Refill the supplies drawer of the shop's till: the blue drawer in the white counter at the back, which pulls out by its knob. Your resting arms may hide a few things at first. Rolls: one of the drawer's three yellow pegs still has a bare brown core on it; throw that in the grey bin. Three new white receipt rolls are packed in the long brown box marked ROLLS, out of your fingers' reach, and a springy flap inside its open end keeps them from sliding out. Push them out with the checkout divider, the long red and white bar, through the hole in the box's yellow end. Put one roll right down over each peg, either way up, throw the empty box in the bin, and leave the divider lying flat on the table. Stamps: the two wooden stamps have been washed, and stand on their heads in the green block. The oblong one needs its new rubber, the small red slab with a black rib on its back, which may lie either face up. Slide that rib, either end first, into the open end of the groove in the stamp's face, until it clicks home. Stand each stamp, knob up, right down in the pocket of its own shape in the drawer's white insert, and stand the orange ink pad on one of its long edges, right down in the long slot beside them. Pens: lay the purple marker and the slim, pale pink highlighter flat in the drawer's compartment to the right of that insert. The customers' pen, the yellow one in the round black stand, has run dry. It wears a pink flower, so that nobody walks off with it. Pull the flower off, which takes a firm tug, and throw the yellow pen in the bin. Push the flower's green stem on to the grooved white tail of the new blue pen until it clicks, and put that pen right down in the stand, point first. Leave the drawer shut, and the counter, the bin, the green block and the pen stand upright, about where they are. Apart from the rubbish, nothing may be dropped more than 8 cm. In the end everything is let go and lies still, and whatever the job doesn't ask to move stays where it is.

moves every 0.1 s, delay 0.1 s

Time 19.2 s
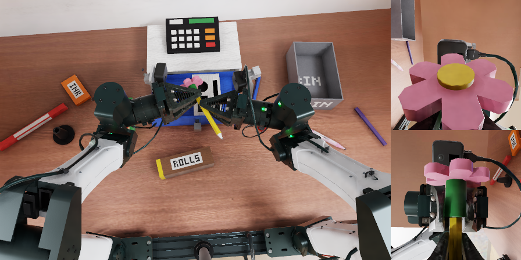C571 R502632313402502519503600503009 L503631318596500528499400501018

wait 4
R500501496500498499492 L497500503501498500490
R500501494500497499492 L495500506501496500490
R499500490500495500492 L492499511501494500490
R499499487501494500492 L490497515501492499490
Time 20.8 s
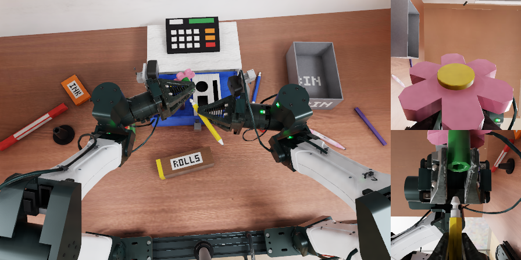C571 R501632308400502509503600501010 L499632325591500542499400502018

R502501486501495500492 L491492514502495499490
R502501488501496500492 L493490511502496499490
R503501489501497500492 L493490510502496499490
R503501490501497500492 L494489510503497499490
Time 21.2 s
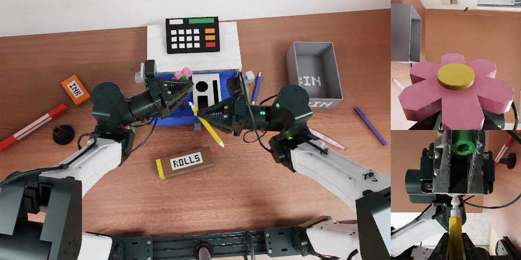C571 R500633307400502507502600501010 L499633326590501543499400502018

R503501490501497500492 L494490510502497499490
R502500493 L495491508502497500490
R502500496 L497494505
R501500498 L499497502
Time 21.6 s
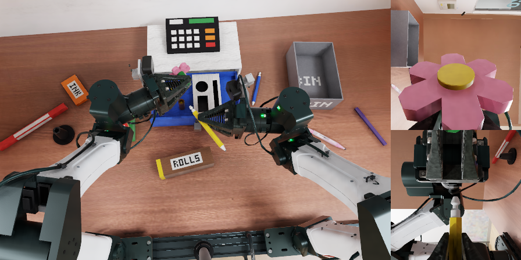C571 R501633304400502504502600501010 L497631328589500546499400501018

L499497501
L500498500
L500498499
L500498499
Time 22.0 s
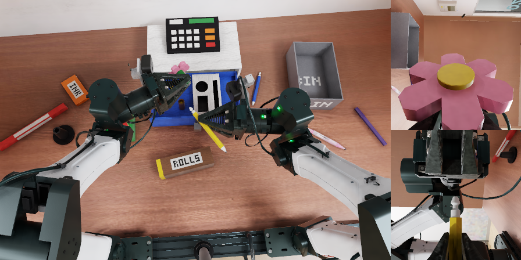C571 R501633304400502504502600502009 L497631329589500546499400501018

L500498499
L500497499
L500497499
L500497499
L500497499
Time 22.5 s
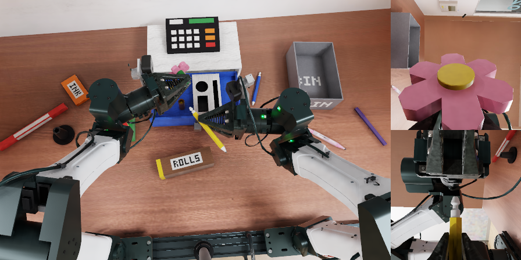C571 R501633304400502504502600502009 L497631329589500546499400502018

L500497499
L500497499
L500497499
L500498499
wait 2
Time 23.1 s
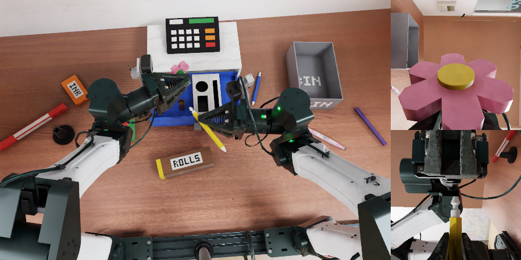C571 R501633304400502504502600502009 L497630328589500546499400501018

hold
R516501505506503499492
R531502508512506498492
R550509525519517491492
R560515538524525485492
R566519547527528479492
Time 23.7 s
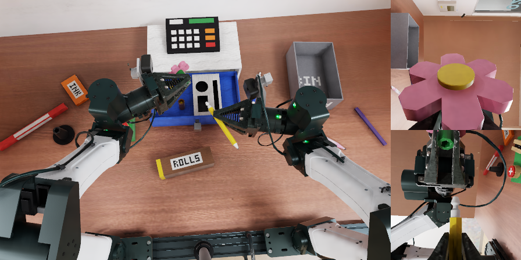C571 R515636310402509520511599509010 L497630328589500546499400501018

R568521552526529474492
R571521554522528469492
R573514558522526465492
R575512558518523460492
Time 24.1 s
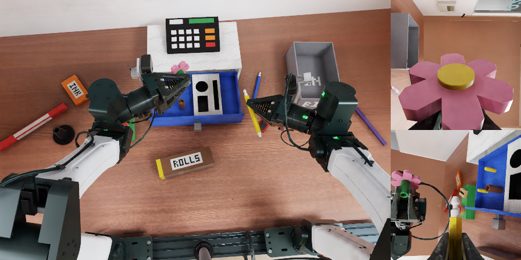C571 R538646324419530551541590513010 L497630328589500546499400501018

R577517557512521458492
R579522556507517456492
R581522555503514454492
R582521553498510453492
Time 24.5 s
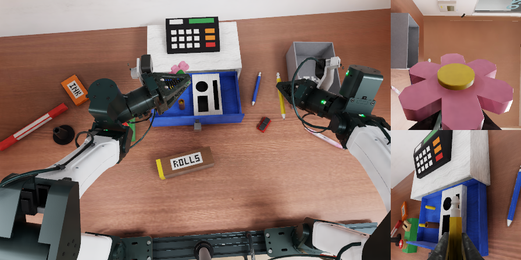C571 R561653339448555565575566504009 L497630328589500546499400501018

R583520551495507453492
R583520550491503454492
R582520548487501455492
R576522545484498461492
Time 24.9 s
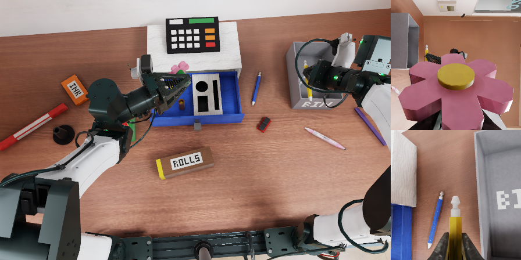C571 R584660353479579558595529494009 L497630328589500546499400501018

R570523542482496466492
R553530533486497477492
R537536525490498485492
R520536512493499493492
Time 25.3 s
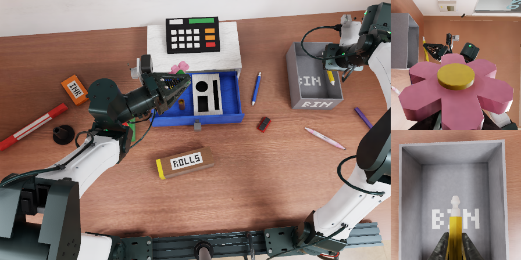C571 R599667363498590544600505496009 L497630328589500546499400501018

R511531507496500497492
R508519506
R506512503
R505513500
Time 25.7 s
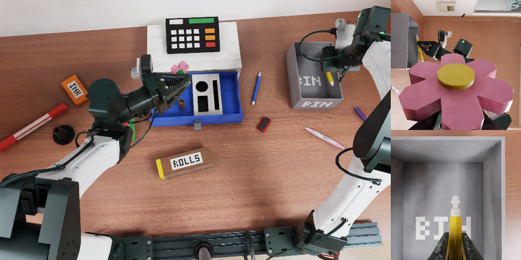C571 R601673366500591542600501497009 L497630328589500546499400501018

R505513500
R505513500497502500492
R505513500497502500492
R505510500
R504504501
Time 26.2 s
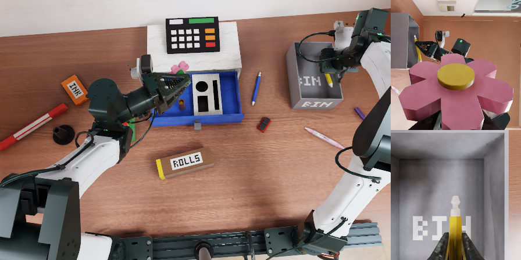C571 R602677365500592539600501497009 L497630328589500546499400501018

R503498502
R502496503
R501496503
R500497502
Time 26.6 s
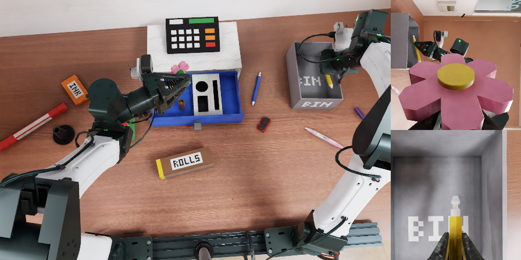C571 R602677365501592540600501496009 L497630328589500546499400501018

hold
hold
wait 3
R500500500500500500514
R500500500500500500506
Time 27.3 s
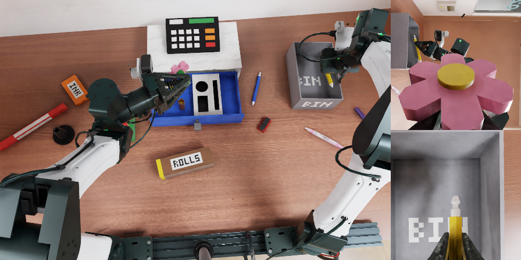C571 R602676366501592540600501496011 L497630328589500546499400501018

R500500500500500500511
R500499500
R500491500
R500483499
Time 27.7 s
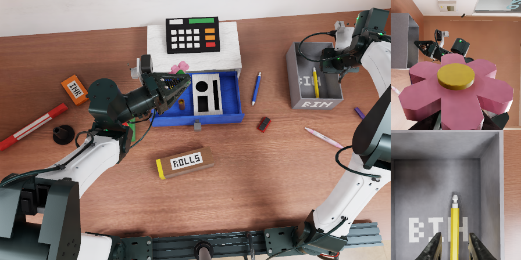C571 R602676365501592539600501496022 L497630328589500546499400501018

R488472498502506499500
R476464496504512498500
R453462491506516497510
R432461487509517496510
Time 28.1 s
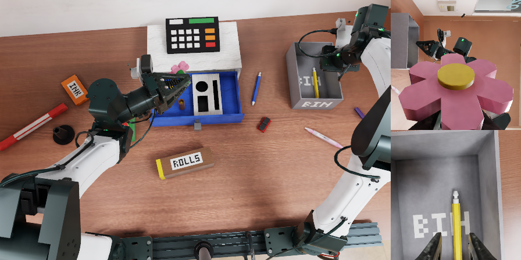C571 R597671364505592538599500487027 L497630328589500546499400501018

R424478484511516497505
R427497481511517498500
R433520478509516499500
R435532479509515500500
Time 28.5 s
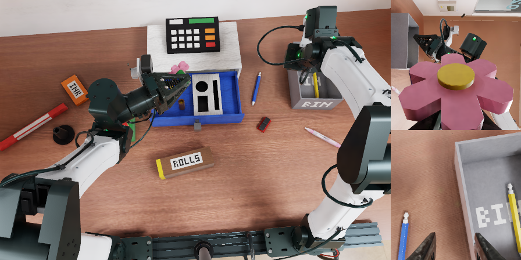C571 R569669362512587549597499478031 L497630328589500546499400501018

R446529481508509500500
R456523484506504500500
R478514488503502499500
R495509490501503498500
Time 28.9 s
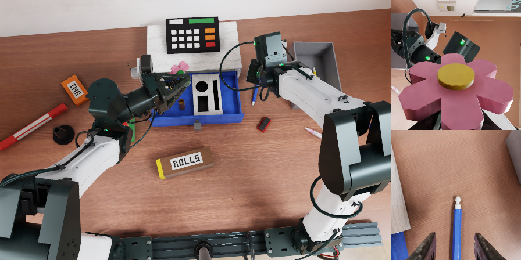C571 R551676360512582556597503475031 L497630328589500546499400501018

R503508491500503498500
R503508491
R503507491
R503507492
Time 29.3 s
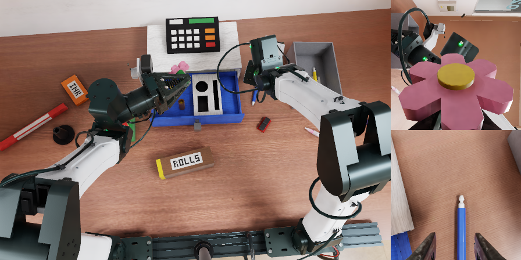C571 R551677359513582556596503473031 L497630328589500546499400501018

R502504494
R500500497
R500498499
R499497500
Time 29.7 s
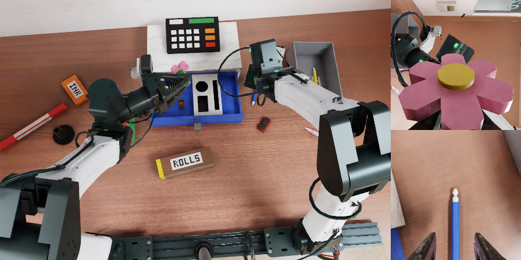C571 R553679358515583554596501472031 L497630328589500546499400501018

R499496500
R499496500
R499496500
R498496501
R498496501
R499496501
R499496501
R500496501
R499497501
hold
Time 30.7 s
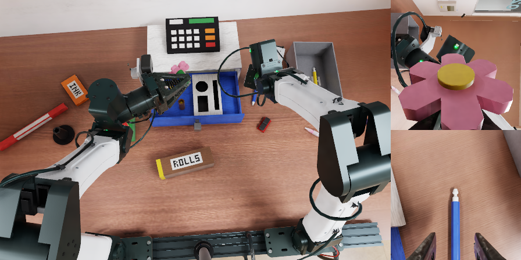C571 R552679358515582555596501472031 L497630328589500546499400501018

hold
hold
R502506503
R504512505
R505525507
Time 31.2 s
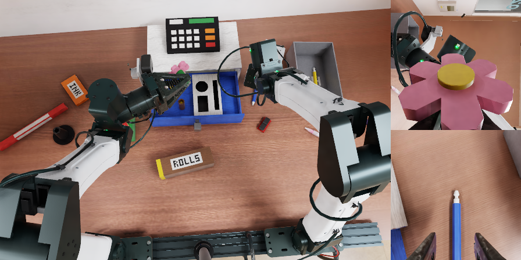C571 R552677359514581557596503472031 L497630328589500546499400501018

R506541506496499499500
R507551503493499498500
R509554500491499498500
R508541500493499499500
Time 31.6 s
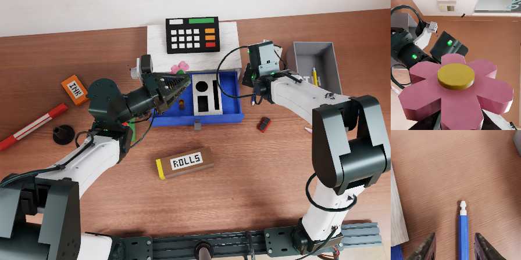C571 R552683362514580559596503472031 L497630328589500546499400501018

R506532500495499499500
R504525500496499500500
R504522498495499500500
R504521497495499500500
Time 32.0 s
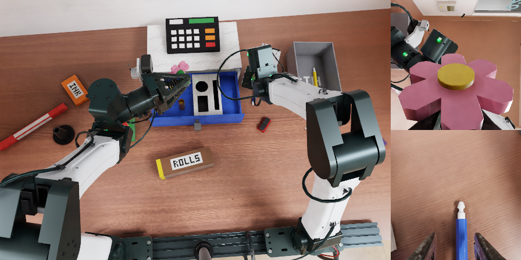C571 R553688363515580558596503472031 L497630328589500546499400501018

R504521497495499500500
R504521497495499500500
R504521497495499500500
R503517497496499500500
R501508499
